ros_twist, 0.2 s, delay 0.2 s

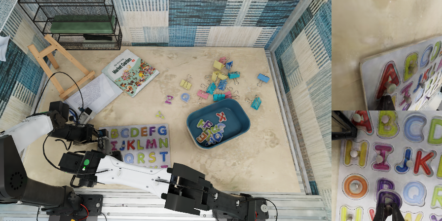R 162 168 60, 34 4 -94, 21 -98 4, 8. L 249 244 18, 3 -63 -77, 6 -77 63, 0. Camera 47 -41 791, 40 2 -92, 2 -100 -1

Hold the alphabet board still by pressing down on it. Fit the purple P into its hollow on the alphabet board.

right_twist: {linear: {x: -0.001, y: 0.002, z: -0.016}, angular: {x: -0.01, y: -0.02, z: 0.01}}
right_gripper: {position: 0.001}
left_twist: {linear: {x: 0.000, y: 0.003, z: 0.000}, angular: {x: 0.00, y: 0.00, z: 0.02}}
left_gripper: {position: 0.000}
